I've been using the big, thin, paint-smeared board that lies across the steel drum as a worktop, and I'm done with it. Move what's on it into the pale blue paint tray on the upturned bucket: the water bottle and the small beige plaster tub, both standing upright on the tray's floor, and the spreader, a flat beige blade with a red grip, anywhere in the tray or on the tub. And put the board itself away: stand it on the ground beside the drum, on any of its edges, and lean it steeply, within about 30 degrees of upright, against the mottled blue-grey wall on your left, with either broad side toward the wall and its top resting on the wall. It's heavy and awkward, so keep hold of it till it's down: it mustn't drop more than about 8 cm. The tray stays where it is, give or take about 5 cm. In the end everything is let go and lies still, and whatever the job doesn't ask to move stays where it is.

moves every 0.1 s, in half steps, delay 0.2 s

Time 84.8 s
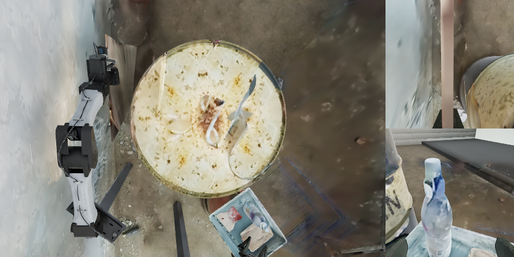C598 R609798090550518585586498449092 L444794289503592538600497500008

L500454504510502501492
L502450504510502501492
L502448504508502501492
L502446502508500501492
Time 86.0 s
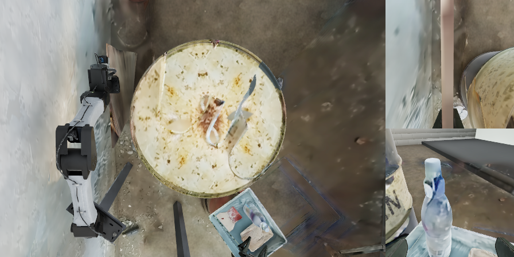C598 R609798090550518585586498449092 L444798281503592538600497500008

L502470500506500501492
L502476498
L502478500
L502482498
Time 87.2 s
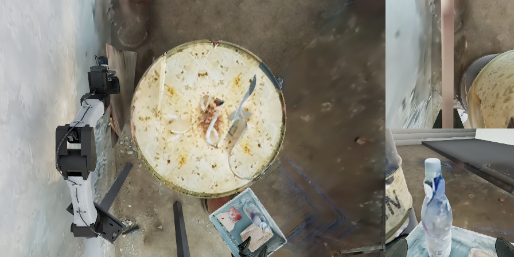C598 R609798090550518585586498449092 L444797282503591541600497500008

L501522486
L502528484
L502528482
L500534482
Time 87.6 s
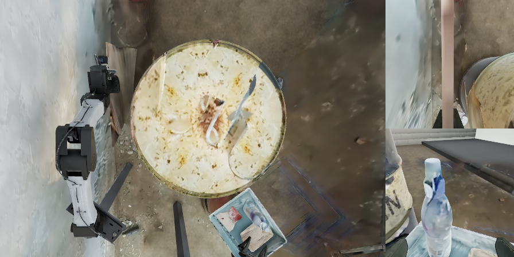C598 R609798090550518585586498449092 L444797283503590543600497500008

L502540482
L502538482494502501492
L500544480492502501492
L500550478492502501492
L500550476492502501492
L501548470490500501492
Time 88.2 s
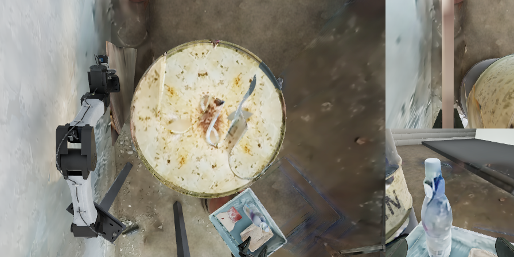C598 R609798090550518585586498449092 L444797284503589545600496500009

L499548466488500501492
L499548466488500501492
L499548466488502501492
L499548466488502501492
L499548464488500501492
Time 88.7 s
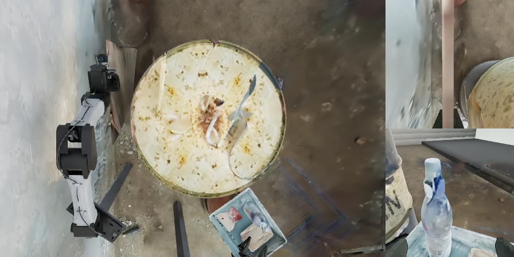C598 R609798090550518585586498449092 L444797285503589546600496500008

L500546462488500501492
L500544460486500501492
L500544460486500503492
L500500500500500500492
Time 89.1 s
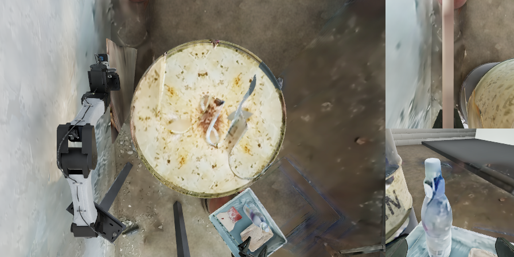C598 R609798090550518585586498449092 L444797287503588548600496500009

L500500500
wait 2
L486506517494500497492
L474512536490500495492
L463514551497500492492
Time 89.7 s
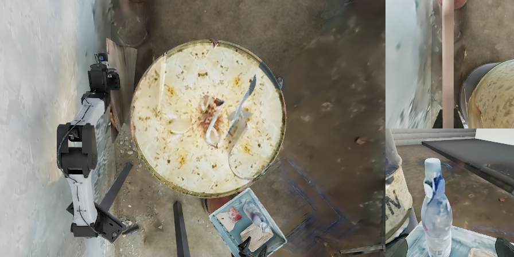C598 R609798090550518585586498449092 L444797287503588548600496500008

L453516554505500490492
L447518555511500489492
L451518552509500489492
L469516531505502492492
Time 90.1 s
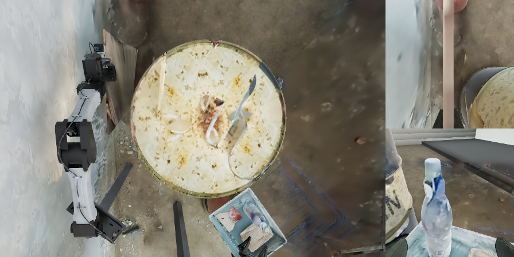C598 R609798090550518585586498449092 L440799297506587549600493500009

L478520524505502494492
L482524522505502494492
L486528523505502494492
L489532513
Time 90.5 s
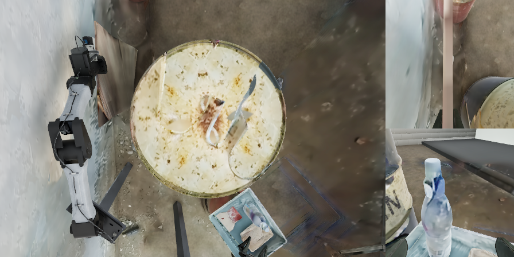C598 R609798090550518585586498449092 L432799305508584554599490501009

L492538501498502496492
L496542496
L498542496498502496492
L500544498
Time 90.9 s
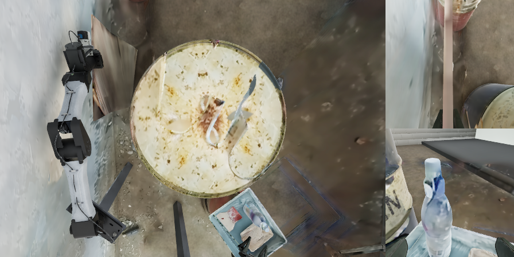C598 R609798090550518585586498449092 L429798310510582557599488500009

L502546500
L504546502500500496492
L510546497
L513546493
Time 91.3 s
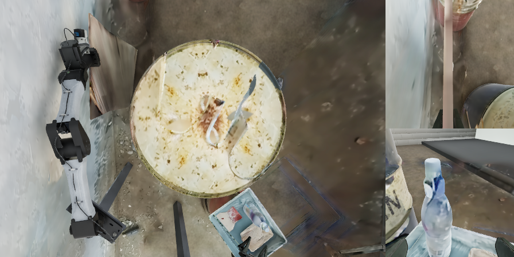C598 R609798090550518585586498449092 L426798312511582556599486500009

L517546494
L519546494
L519546494
L519546492
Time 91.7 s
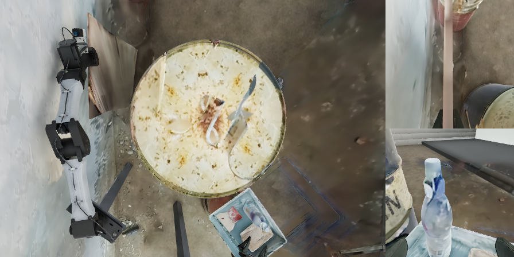C598 R609798090550518585586498449092 L425798312511582556599486501009

L519546492
L519546492
L518544480498502500492
L517540465496502500492
L517542465
L518538462492502499492
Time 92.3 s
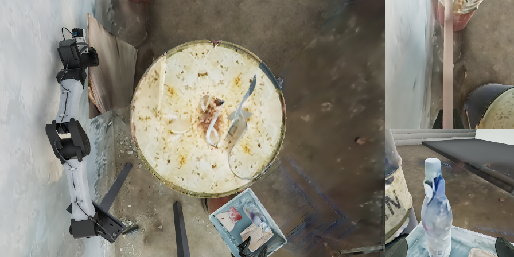C598 R609798090550518585586498449092 L425798312511582556599486501009

L518534458490502499492
L516532453488502499492
L516532459488502499492
L516528457486504499492
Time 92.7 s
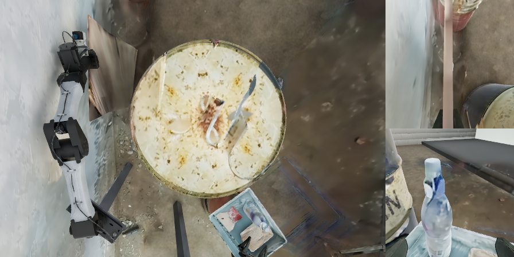C598 R609798090550518585586498449092 L425799310511581557599486500009

L515526453486504499492
L515524449484504498492
L513522449484504498492
L512520455484502498492
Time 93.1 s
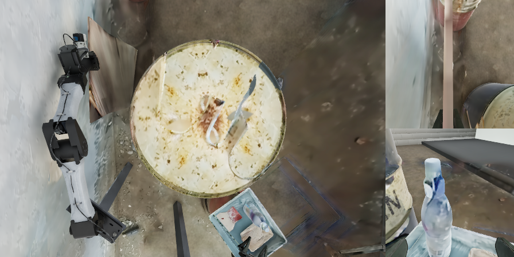C598 R609798090550518585586498449092 L426799308512581557599486500009

L512518463486502499492
L509516469488502499492
L509516469488502499492
L509516469488502499492
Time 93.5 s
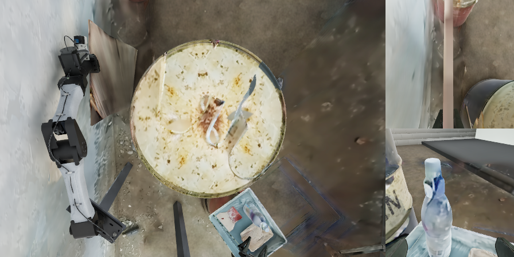C598 R609798090550518585586498449092 L426800305512583555599486500009

L509516469488502499492
L511516469488502499492
L509516469488502499492
L509516469488502499492
L497510470489492513520
L487504471490484525520
L476500476490476537523
L470474497500474544509
L465472493500470546508
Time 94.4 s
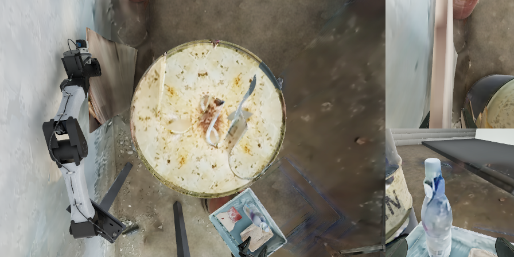C598 R609798090550518585586498449092 L425803302505586551600492504029

L457474490499468548500
L449476487499466550500
L445476489499464552500
L441478488501464552500
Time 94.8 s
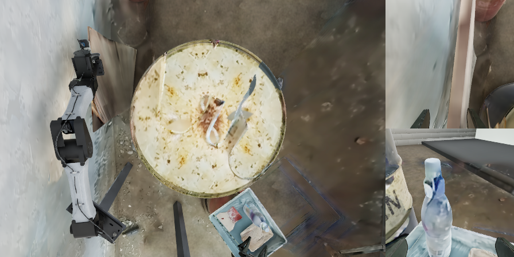C598 R609798090550518585586498449092 L423803302483584551598512514039

L443480491501464552500
L453468485500470544500
L462454480499476536500
L472438481500482524500
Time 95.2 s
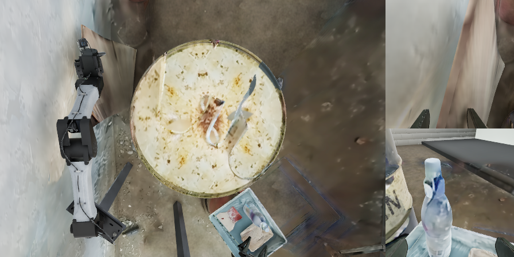C598 R609798090550518585586498449092 L416801301457577547590533527040

L482426482500488516500
L499404488501492510500
L512380501505494507500
L533358511509496507500
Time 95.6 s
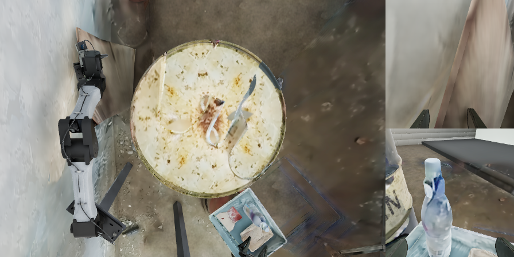C598 R609798090550518585586498449092 L413799297447574542584543531040

L551350513511496507500
L560350508509494507500
L558354502509492507500
L530386503511492507500
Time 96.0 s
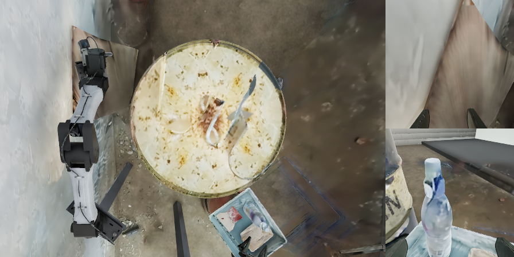C598 R609798090550518585586498449092 L420786297447574541585544530040

L504414504511490507500
L486442499507490507500
L480452494505492507500
L480452498507492507500
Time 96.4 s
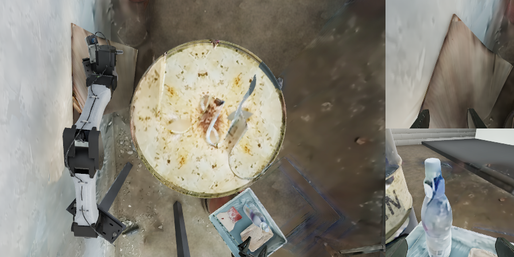C598 R609798090550518585586498449092 L428776298447573543585543530040

L480452498505492507500
L485450505507494507500
L491458507508496505500
L494478501
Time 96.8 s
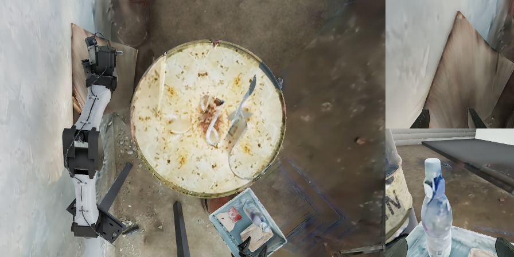C598 R609798090550518585586498449092 L427774297445572542584545532040

L496498498
L499512494
L498510498
L500510498
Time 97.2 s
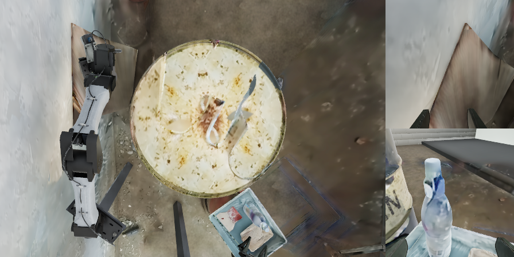C598 R609798090550518585586498449092 L426769297443570544582545534040

L500508500
L500508498
L500508498
L500508498
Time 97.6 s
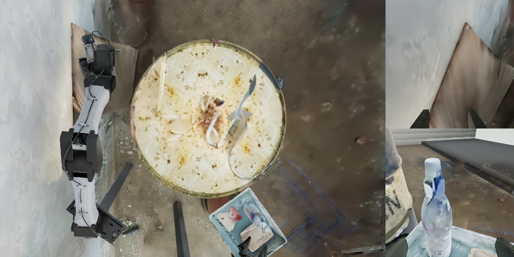C598 R609798090550518585586498449092 L426769297443570544582545535040

L500508498
L500508498
L500508498
L500508498
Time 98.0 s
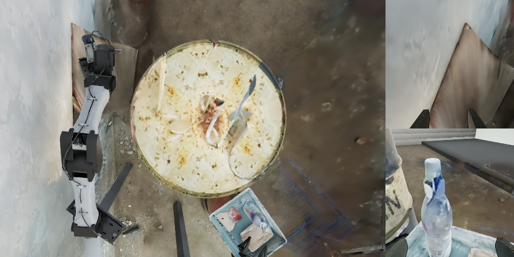C598 R609798090550518585586498449092 L426769297443570544582545535040

L500508498
L500508498
L500506498
L500506498
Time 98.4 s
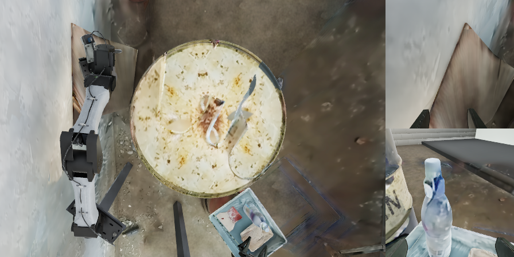C598 R609798090550518585586498449092 L426769297443570544582545535040

L500506498
L500506498
L500506498
L500506498
L500506498
L500506498
L498506498
L498506498
L498506498
L498506498
done
